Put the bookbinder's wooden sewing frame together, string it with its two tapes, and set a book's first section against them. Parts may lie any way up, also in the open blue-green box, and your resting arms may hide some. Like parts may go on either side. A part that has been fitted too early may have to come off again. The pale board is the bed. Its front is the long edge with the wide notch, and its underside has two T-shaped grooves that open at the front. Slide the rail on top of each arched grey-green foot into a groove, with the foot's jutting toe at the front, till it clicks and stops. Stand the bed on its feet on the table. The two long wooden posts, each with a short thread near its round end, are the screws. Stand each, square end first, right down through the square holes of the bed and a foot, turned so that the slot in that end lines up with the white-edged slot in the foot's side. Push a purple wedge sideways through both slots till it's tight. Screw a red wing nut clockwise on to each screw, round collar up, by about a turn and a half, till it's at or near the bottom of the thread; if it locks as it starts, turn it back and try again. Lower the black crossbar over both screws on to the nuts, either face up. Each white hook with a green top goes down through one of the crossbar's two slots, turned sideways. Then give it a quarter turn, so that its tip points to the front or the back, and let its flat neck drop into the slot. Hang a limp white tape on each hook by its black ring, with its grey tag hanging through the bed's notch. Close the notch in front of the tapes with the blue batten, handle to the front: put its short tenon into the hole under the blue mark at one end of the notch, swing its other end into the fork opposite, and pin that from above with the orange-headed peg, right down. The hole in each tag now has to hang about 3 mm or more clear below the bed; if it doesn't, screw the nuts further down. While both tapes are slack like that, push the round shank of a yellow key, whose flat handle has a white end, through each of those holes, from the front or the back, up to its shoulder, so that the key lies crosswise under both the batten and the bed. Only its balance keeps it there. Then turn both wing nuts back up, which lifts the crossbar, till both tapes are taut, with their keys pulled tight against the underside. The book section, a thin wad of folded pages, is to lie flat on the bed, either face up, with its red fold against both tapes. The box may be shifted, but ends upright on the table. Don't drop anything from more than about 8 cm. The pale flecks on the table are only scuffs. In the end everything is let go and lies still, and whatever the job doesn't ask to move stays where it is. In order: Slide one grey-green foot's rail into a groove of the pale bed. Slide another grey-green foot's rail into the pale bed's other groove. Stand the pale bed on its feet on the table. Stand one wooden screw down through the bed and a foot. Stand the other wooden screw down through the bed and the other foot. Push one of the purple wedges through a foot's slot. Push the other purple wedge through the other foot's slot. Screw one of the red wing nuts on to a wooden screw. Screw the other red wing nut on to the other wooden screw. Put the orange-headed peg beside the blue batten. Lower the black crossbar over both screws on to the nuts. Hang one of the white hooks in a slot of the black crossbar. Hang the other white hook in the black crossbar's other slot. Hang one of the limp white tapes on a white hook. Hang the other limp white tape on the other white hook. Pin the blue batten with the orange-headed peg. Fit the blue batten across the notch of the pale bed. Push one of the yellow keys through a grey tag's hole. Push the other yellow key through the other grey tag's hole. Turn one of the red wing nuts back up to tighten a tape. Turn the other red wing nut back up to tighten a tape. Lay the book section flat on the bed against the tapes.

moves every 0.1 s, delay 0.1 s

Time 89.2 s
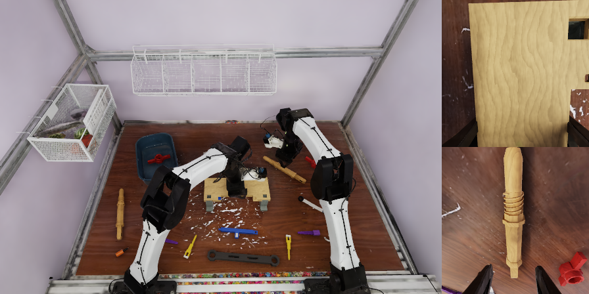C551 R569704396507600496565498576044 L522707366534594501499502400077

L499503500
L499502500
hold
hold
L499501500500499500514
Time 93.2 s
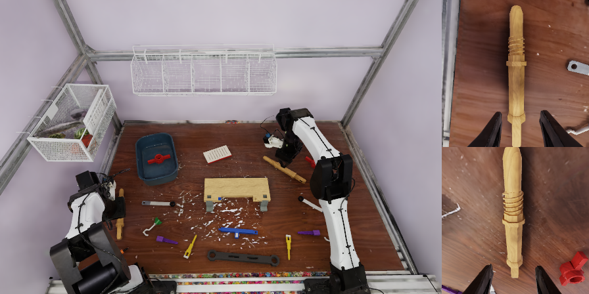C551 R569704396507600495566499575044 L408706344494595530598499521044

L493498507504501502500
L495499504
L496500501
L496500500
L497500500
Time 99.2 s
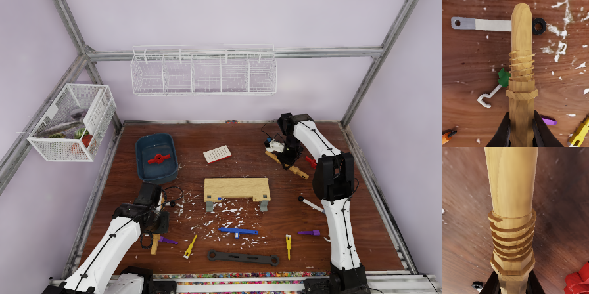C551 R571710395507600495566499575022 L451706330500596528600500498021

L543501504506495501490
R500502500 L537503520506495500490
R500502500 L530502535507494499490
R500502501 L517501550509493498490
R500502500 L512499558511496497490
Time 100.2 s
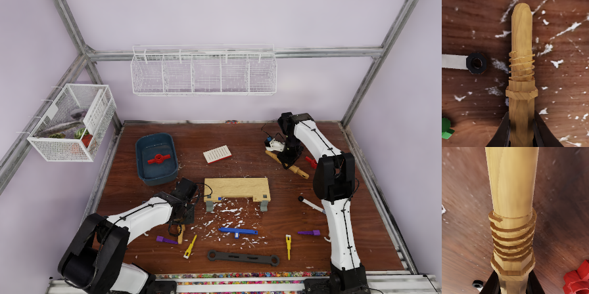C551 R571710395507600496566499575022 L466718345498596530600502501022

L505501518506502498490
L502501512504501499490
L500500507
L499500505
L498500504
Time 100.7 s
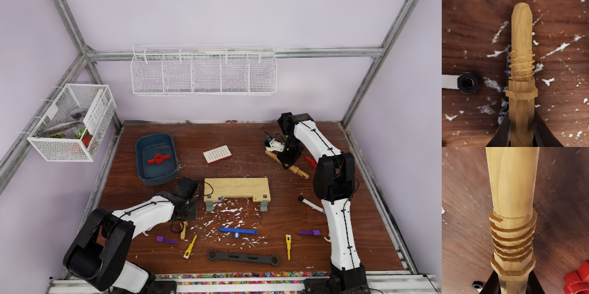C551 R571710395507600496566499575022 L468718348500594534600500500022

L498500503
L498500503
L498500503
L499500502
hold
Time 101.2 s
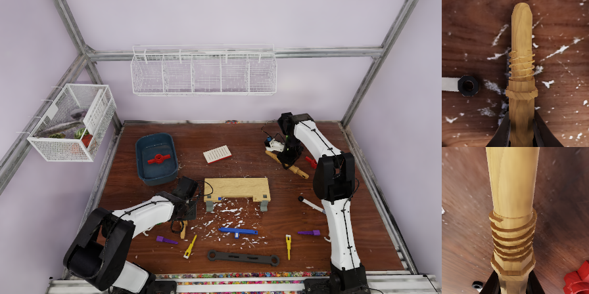C551 R571710395507600496566499575022 L468718349500594535600500499022

hold
hold
L499500501500500500521
L499500500500500500521
L499500500499500500515
L499500498
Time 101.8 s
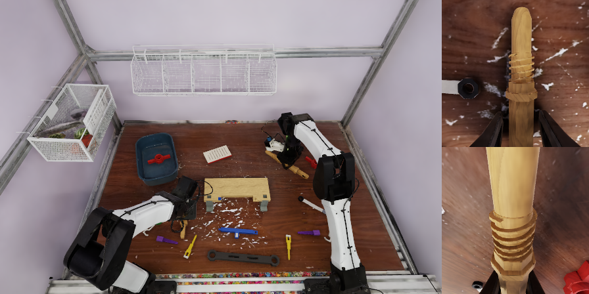C551 R571710395507600496566499575022 L468718349500594535600500499041

hold
L499500498
L499499497491500500500
L499497496483499500500
L499498495476499500500
L500498492473501500500
L501498488472502499500
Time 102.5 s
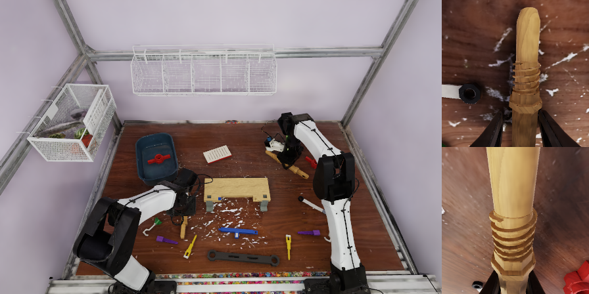C551 R571710395507600496566499575022 L467719351499598518600501501041

L502497485471502499500
L502499484472502499500
L502501484474502499500
L501500484482502499500
L501501484488502499500
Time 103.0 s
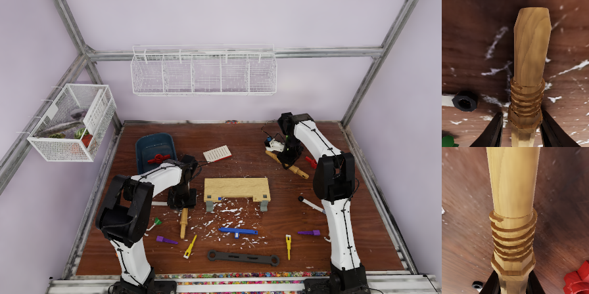C551 R571710395507600496566499575022 L467719351500600490600500501041

L501501484492502500500
L501501485493501500500
L501501486493500500500
L501501486493500500500
L500501488494500501500
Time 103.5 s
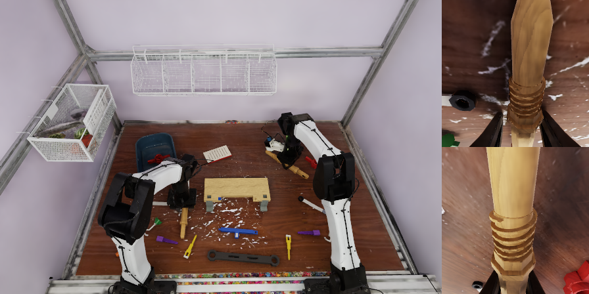C551 R571710395507600496566499575022 L467719350500599487600499500041

L500501491496500501500
L499501494497500501500
L499501497
hold
hold
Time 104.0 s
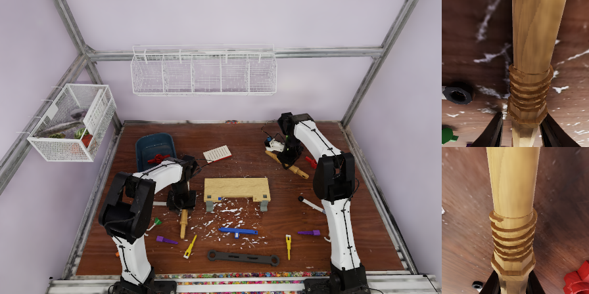C551 R571710395507600496566499575022 L467719347500599483600500500041

hold
hold
L500501500500500500467
L500501500500500500467
L500501502501500500483
L500501502501500500488
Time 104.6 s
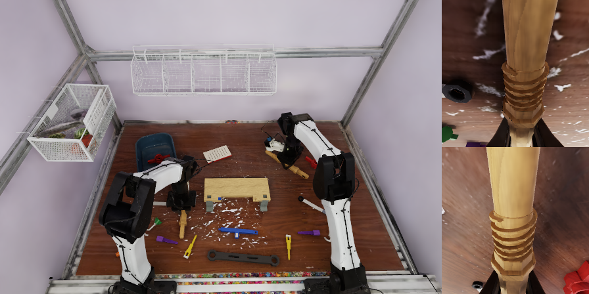C551 R571710395507600496566499575022 L467719347500598482600500500022

L500501502501500500488
L500501502501500500488
L500501502
L500501502
L500501502
L500501502
L500501502
L500501502
L500501502
L500501502
R492487499502500501490 L502486501502501501490
R484475498503501502490 L503471501502502501490
R472457494506504504490 L509456506512505501490
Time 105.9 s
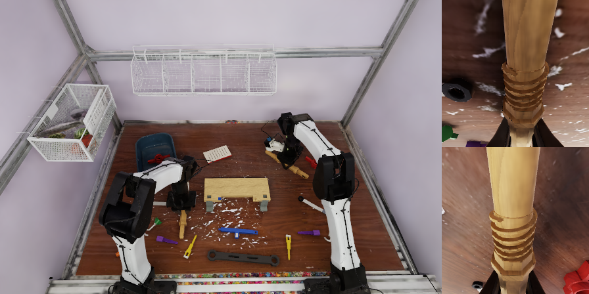C551 R570710395507600495566499575022 L467718345499598479600501499022

R462440491510506507490 L515444518524509500490
R453435485513509510490 L519437524534511499490
R447436481514512514490 L520435527540512499490
R449453480512513515490 L520437526541510498490
R452471484510513515490 L520438525542509497490
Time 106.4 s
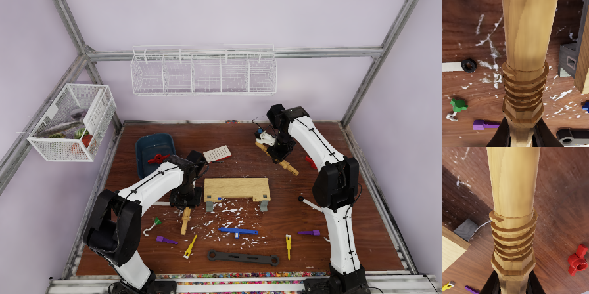C551 R553688388499599510571494570022 L474699346499600507599502483022

R452484483509513516490 L519436522542507495490
R450487480510513518490 L518432522543506492490
R446484471511513522490 L517430519543504490490
R442477466512513527490 L516429517542502488490
R448476469512513528490 L518433520543500487490
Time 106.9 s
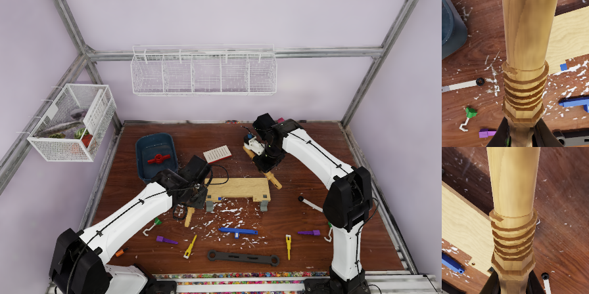C551 R536686372486598516579501561022 L481681346508589545596505472022

R454478475510512527490 L520436524545497486490
R460487474507511527490 L524448532546494487490
R462495469504510527490 L526454540546492487490
R463508461502509528490 L523460542542490486490
R461514460502508530490 L519460540539489486490
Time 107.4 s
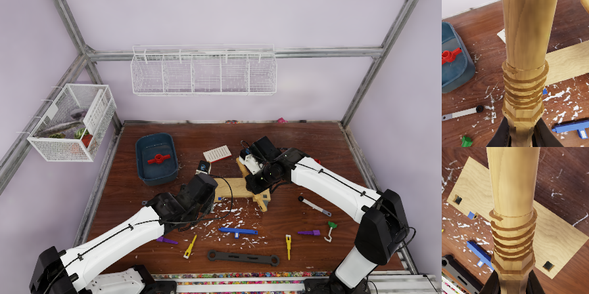C551 R525687352466591523583518553022 L488677351513566574596511473022

R464518470503507528490 L514465532538486484490
R466518482503506526490 L509470524539484483490
R470508497505506523490 L505474519537483482490
R474501503505504520490 L502473517536482481490
R477489508506503517490 L502468516532485480490
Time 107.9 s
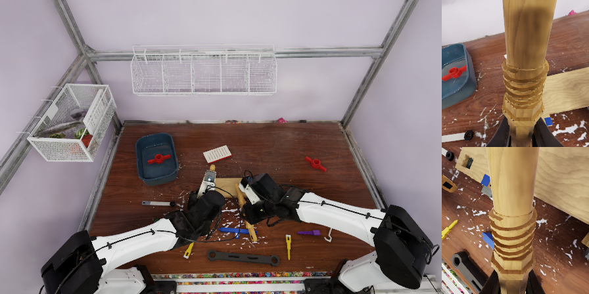C551 R520702338452585522582534546022 L491685356506542590598516486022

R480482511506501514490 L501467513528487480490
R482481511506500511490 L500461511523490481490
R485484509505500509490 L500458509518493483490
R488486507504500508490 L501458508515495484490
R489487506503500507490 L500462506513496486490
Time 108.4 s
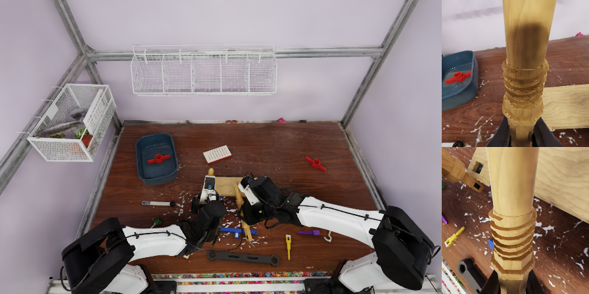C551 R517701339447581526580538546022 L492686358502528596599511495022

R490489505503499506490 L500465505511496487490
R493492504502499504490 L499467505511496488490
R495495503501499503490 L499470504509496489490
R498497502 L500474504508497490490
R499498502 L502480503506499492490
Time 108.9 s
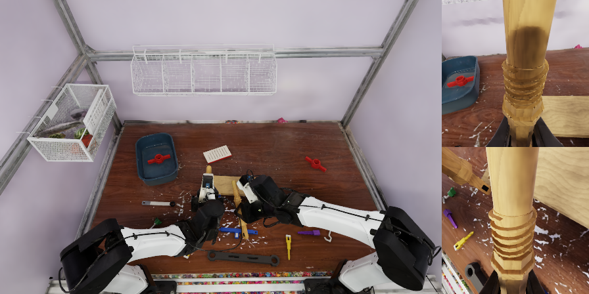C551 R515698340442577527578541548022 L491680359500522598600505499022

L503487502504500495490
L503493502502500497490
L503497501
L502499501
L502501500
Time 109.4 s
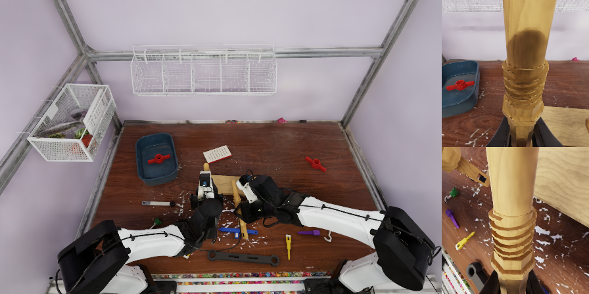C551 R515698340442577526577542548022 L491676360500518598600499500022

L501502500
L501502500
L501502500
L501503500
R501502499 L501503499
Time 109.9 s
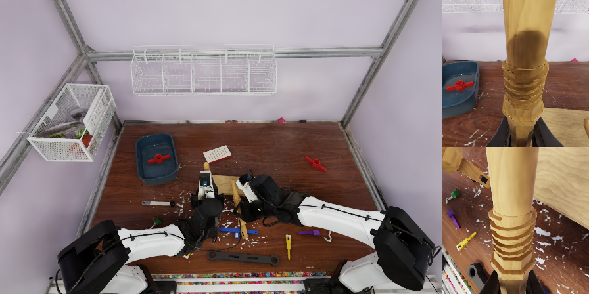C551 R514698340442577527577542548022 L491676360500518598600499500022

R501502499 L501503499
L501503499
L501503500
R501502499
R501502499
hold
L499502503
L498502506500502500490
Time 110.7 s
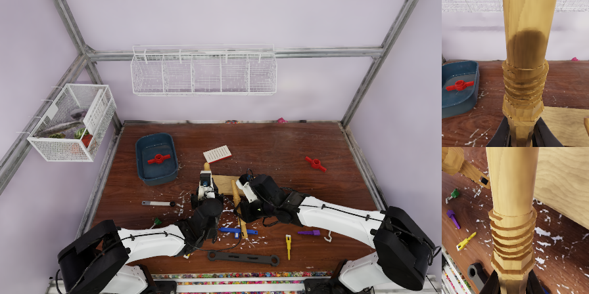C551 R514698340442577527577542548022 L492677360500518598600500499022

L498501507
L498501508500503500490
L498502508500504500490
L498502508500504500490
L499502508500505500490
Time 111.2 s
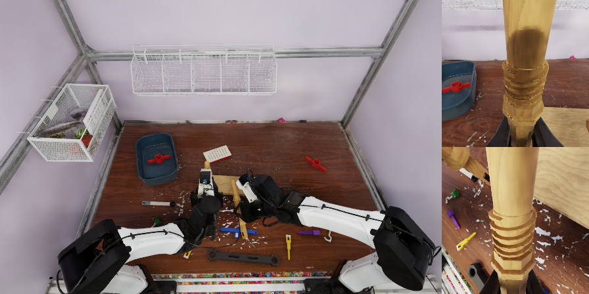C551 R514698340442577527577542548022 L492677362504519598600500496022

L499503508500505500490
L499502505501504500490
L499502503
L499502500
L497503500
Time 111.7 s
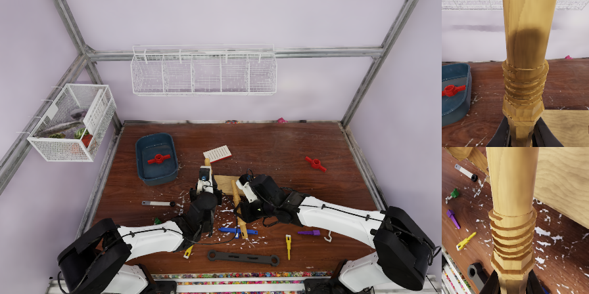C551 R514698340442577527577542548022 L492677364509519598600499491022

L496504500
L495504500
L496504500
L497502500
hold
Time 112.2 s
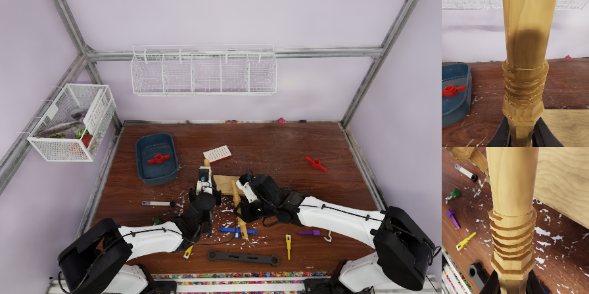C551 R514698340442577527577542548022 L492678364509519598600500491022

hold
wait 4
L499502500
L498504500499499500490
L499505500
L500505500
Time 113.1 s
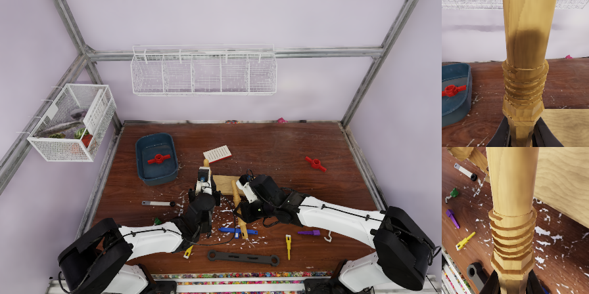C551 R515698340442577527577542548022 L491678364508519598600500491022

L500505500
L499505500
L499502500
hold
hold
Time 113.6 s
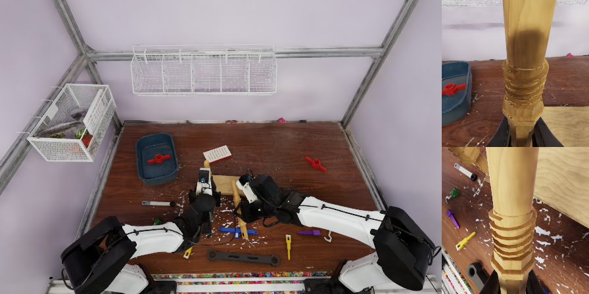C551 R515698340442577527577542548022 L491680364508520598600501491022

hold
L500503500
L500507500
L500508500
L500509500
L500507500
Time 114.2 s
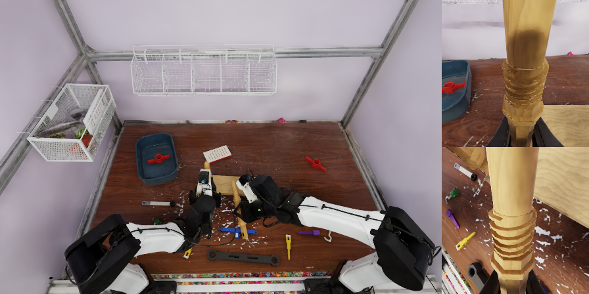C551 R515698340442577527577542548022 L491682364508520598600501492022

L500506500
L500506500
L500506500
L500506500
L500506500
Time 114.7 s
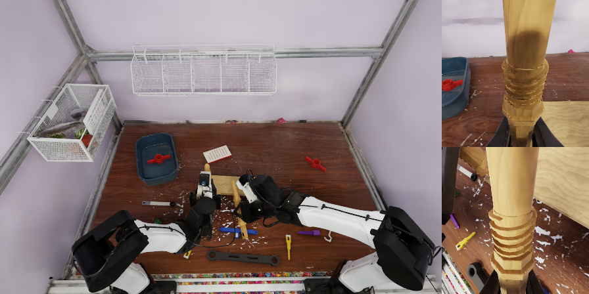C551 R515698340442577527577542548022 L491686364508520598600501492022

L501506500
L501505500
L501506500
L501507499
L501507499
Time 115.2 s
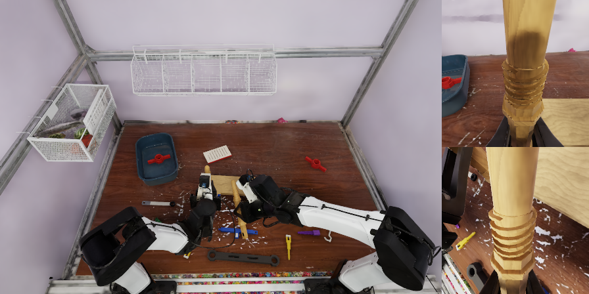C551 R515698340442577527577542548022 L491688364508520598600501492022

L501507499
L501508499
L501507499
L501505499
L501502499
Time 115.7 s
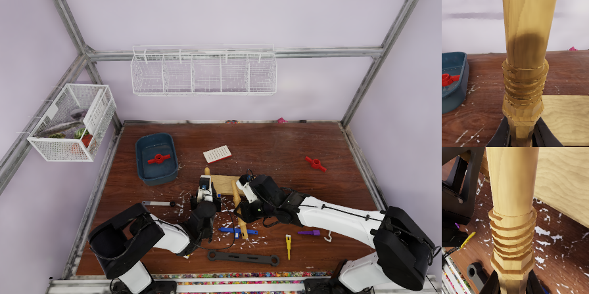C551 R515698340442577527577542548022 L491691364508519598600500492022

L501501499
L501501499
L501501499
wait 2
L501501500500501500518
L500501500500500500518
L501501500500500500514
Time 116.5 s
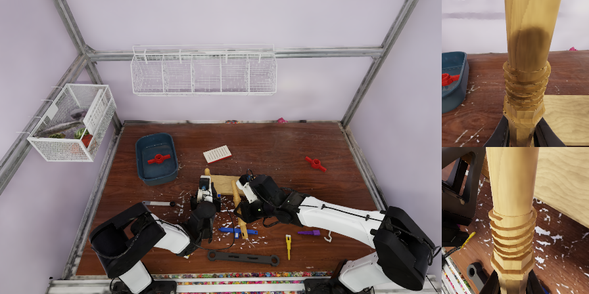C551 R515698340442577527577542548022 L491691364508519598600500492038

hold
hold
hold
R501493508507502499490 L499497490
R501487515513504498490 L499495479
R502479523518506497490 L501495470499501498500
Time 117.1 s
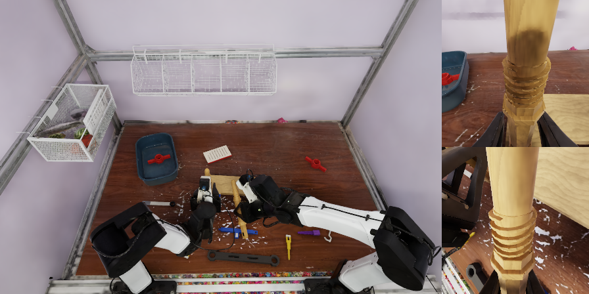C551 R516698341444578529579539548022 L491692362508520598600500491038

R502470527522507498490 L503492467498501497500
R501461529525508499490 L512498465494504492500
R501454531527509501490 L521505461490507488500
R502449530527510502490 L525514460484509486500
R504447529526512502490 L524520461481510485500
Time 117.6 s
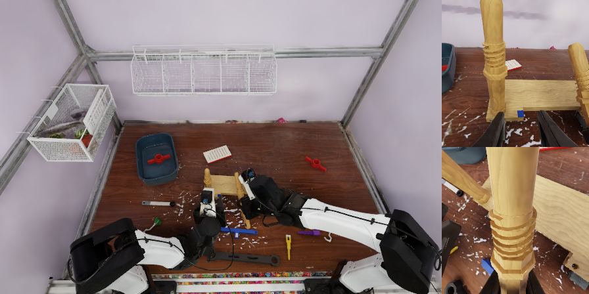C551 R518692349453572550585522548022 L500689346522523595597486481038

R506448527526513502490 L525526473476509483500
R507449526526514502490 L530530484473510480500
R509451526526515503490 L534534496472510479500
R511454525525515503490 L536537503471511480500
R513459523525516503490 L531531505476510483500
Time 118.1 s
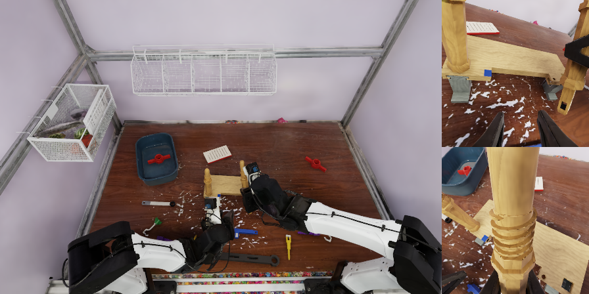C551 R522681356463558573591507540022 L509702340539544581589460479038

R515465520524516503490 L529518504481509483500
R517471517524517503490 L523502501489507486500
R517472517524517503490 L518494500495505490500
R518474514523518504490 L513491501499503493500
R518476512521518505490 L510491502500502496500
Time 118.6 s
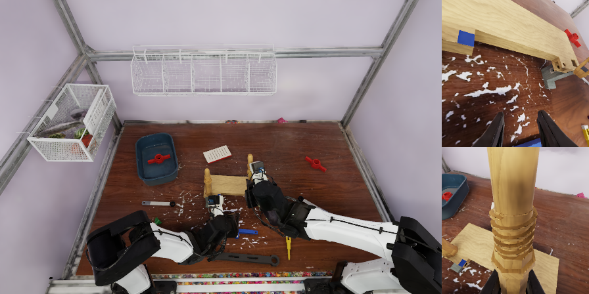C551 R528676361478539590597496525022 L514708340550552569582447481038

R523483507520519506490 L508492503500501497500
R527488502519520506490 L506493503
R530491499518521506490 L504494503
R530491498518521507490 L501498502
R524493500515518507490
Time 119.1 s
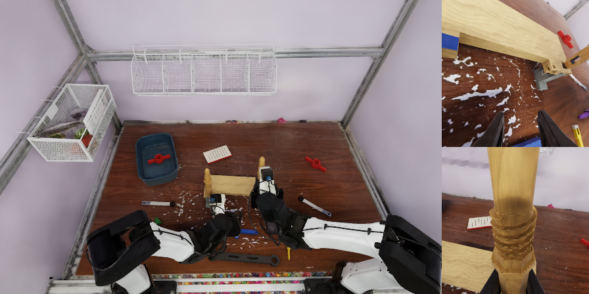C551 R537677361497521598600493504022 L516706341552550569581444480038

R518497500513514507490
R510494500509509507490
R505491500507506507490
R503489500505504506490
R502491500504503504490
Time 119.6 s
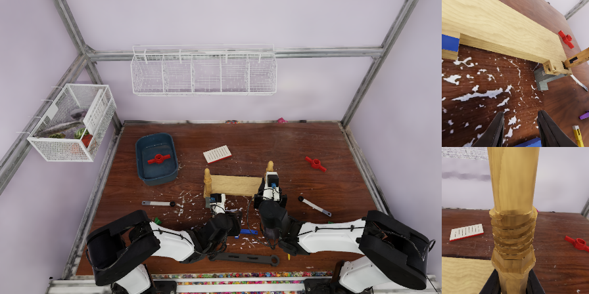C551 R541678361507512599600496493022 L516706341552551569581445481038

R501494499503502503490
R501495499502501503490
R500497499
hold
hold
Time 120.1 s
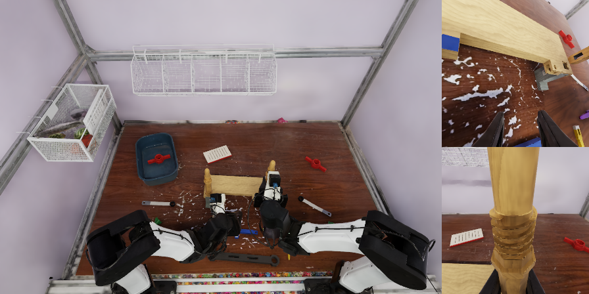C551 R542676361508510599600499492022 L516706341551551569581445481038

hold
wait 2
R500503499500501501490
R499505497
R499505497
R500504499
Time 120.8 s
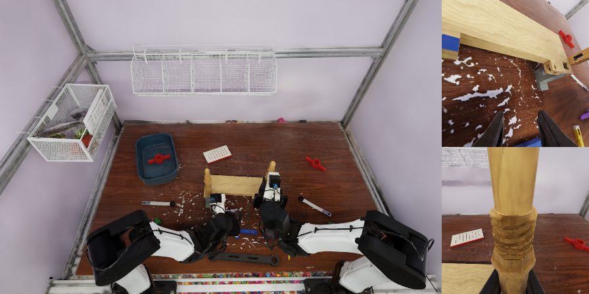C551 R541677360508510599600499492022 L516706341551551569581445481038

hold
hold
hold
hold
R502503501500501501490
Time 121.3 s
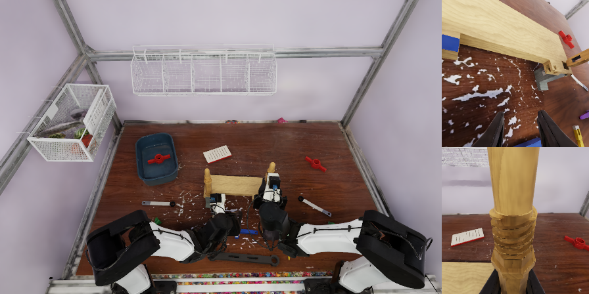C551 R541677360509510599600499491022 L516706341552551569581445481038

R503504502500502501490
R504505502
R503504502
R502504501
R501504501
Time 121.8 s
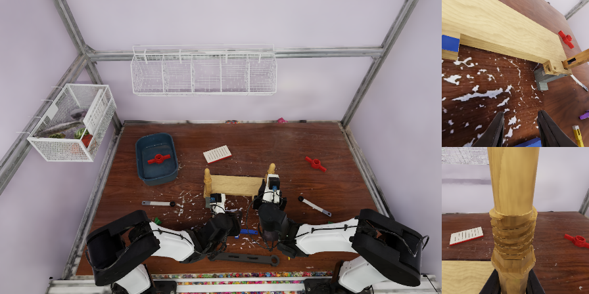C551 R541679360509510599600500491022 L516706341552551569581445481038

R501503501
hold
hold
hold
hold
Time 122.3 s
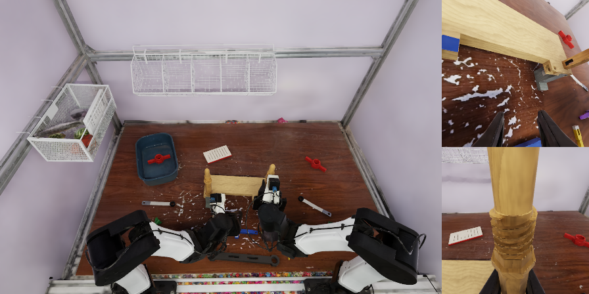C551 R542680360510510599600500490022 L516706341552551569581445481038

R500503501
R500505500
R499507500
R499509500
R499512500
R498513500498498499490
